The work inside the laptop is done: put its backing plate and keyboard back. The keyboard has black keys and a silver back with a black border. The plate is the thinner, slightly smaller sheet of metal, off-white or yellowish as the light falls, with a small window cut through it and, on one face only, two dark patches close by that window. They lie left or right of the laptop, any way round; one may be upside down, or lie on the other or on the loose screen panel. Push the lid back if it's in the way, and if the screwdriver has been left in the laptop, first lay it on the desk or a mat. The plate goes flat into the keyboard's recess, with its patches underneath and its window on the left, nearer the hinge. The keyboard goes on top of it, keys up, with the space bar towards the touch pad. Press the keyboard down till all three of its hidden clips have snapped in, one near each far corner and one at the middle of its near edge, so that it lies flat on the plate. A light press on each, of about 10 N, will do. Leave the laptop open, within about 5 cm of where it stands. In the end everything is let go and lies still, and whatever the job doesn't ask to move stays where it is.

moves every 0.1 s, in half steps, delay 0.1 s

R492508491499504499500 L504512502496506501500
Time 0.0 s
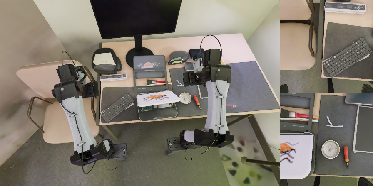C563 R564668354494589545599501512092 L427669340494589544599500515092

R485516484496510498500 L510524505494512502500
R466534461493522493500 L521558511486528505500
R454544442497534487500 L530582519481544509500
R447556422508542482500 L542612524472564511500
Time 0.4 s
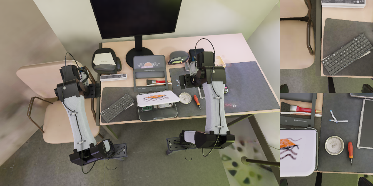C563 R558674350496592540599499512092 L429675340496592540600500508092

R451562415518550478500 L549632526467578514500
R460564415534546481500 L557644525464588513500
R468560427549540486500 L557646522465592512500
R474554440562526501500 L553646520470590511500
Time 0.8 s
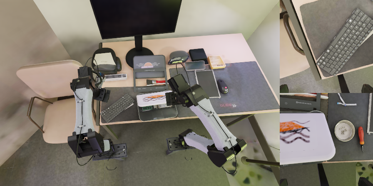C563 R544687333509589544599487506092 L438697344505598521596501471092

R473544452571514514500 L550644520474588510500
R474546467568504525500 L540634512480574507500
R470552481563498535500 L531624508484562506500
R476564500549500534500 L518598500490544504500
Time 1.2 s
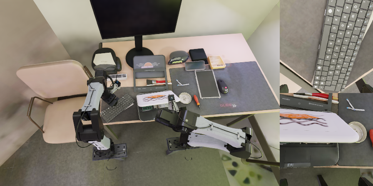C563 R537700321501574567599488511092 L446722347507600504577497436092

R482576513535502528500 L510578496491530502500
R492570534520506517500 L504548496494518502500
R497562545512506505500 L503530497496512501500
R505528563503502492500 L501516499499510501500
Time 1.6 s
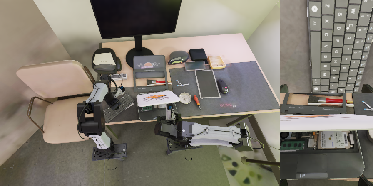C563 R530714323488562578599506510092 L448734347507600498568494427092

R507508571494496481500 L501510501499508501500
R501478574483490481500 L501508501499506501500
R493462570473482479500 L501508501500506500500
R477432574468480491500 L501506501501506501500
